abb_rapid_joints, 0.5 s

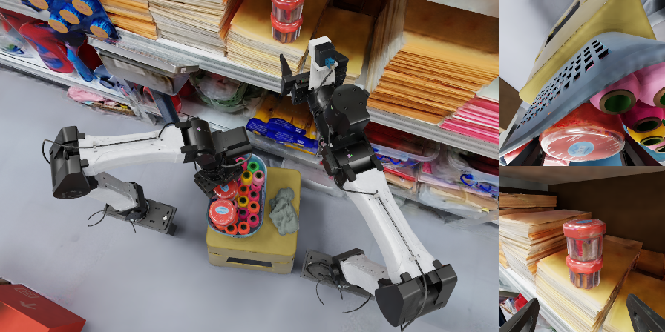R joints 37 75 70 6 3 -3, 360 -50 164, 83 56 3, 56 -83 5, 87. L joints -57 84 67 -67 13 -116, 117 64 -126, -12 -21 -97, 85 -53 0, 67. Camera -91 -76 705, 32 11 -94, 29 -96 -1
T_ROB_R: MoveAbsJ [37.0,74.7,69.9,6.3,2.7,-3.4], vmax, fine, tool0;
T_ROB_R: g_MoveTo 87.0;
T_ROB_L: MoveAbsJ [-56.8,83.6,66.6,-66.6,13.0,-115.7], vmax, fine, tool0;
T_ROB_L: g_MoveTo 67.4;

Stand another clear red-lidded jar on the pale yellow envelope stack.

T_ROB_R: MoveAbsJ [53.9,54.9,49.2,-1.3,26.2,-10.3], vmax, fine, tool0;
T_ROB_R: g_MoveTo 87.9;
T_ROB_L: MoveAbsJ [-56.9,83.7,70.8,-73.2,13.0,-115.7], vmax, fine, tool0;
T_ROB_L: g_MoveTo 26.1;
